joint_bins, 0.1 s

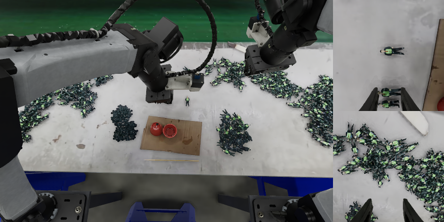R joints 12 106 81 -58 0 0, 361 -234 81, 12 3 -99, 20 -98 0, 45. L joints -40 119 84 -43 13 50, 308 5 27, 1 -30 -95, -100 2 -2, 33. Camera 58 -4 548, 36 3 -93, 2 -100 -2

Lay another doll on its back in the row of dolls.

128 128 128 128 128 128 124 128 128 128 128 128 128 74
